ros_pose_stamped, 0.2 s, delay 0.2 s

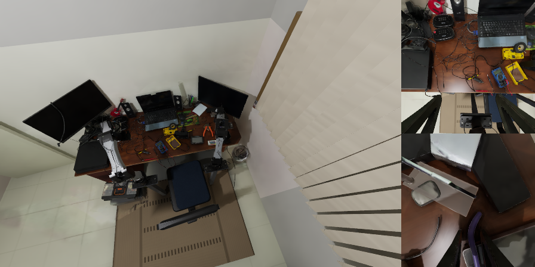R 458 -466 16, 39 -18 -90, -40 -92 1, 33. L 275 358 319, 50 2 -86, 2 -100 -2, 92. Camera -348 -103 1239, 50 -10 -86, -21 -98 -1
right_pose: {position: {x: 0.4579, y: -0.4658, z: 0.0163}, orientation: {x: 0.955, y: -0.200, z: 0.215, w: 0.049}}
right_gripper: {position: 0.0326}
left_pose: {position: {x: 0.2753, y: 0.3577, z: 0.3190}, orientation: {x: -0.965, y: -0.008, z: -0.262, w: 0.010}}
left_gripper: {position: 0.0922}

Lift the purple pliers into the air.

right_pose: {position: {x: 0.4569, y: -0.4647, z: 0.0162}, orientation: {x: 0.955, y: -0.200, z: 0.212, w: 0.045}}
right_gripper: {position: 0.0000}
left_pose: {position: {x: 0.2753, y: 0.3577, z: 0.3191}, orientation: {x: -0.965, y: -0.007, z: -0.262, w: 0.010}}
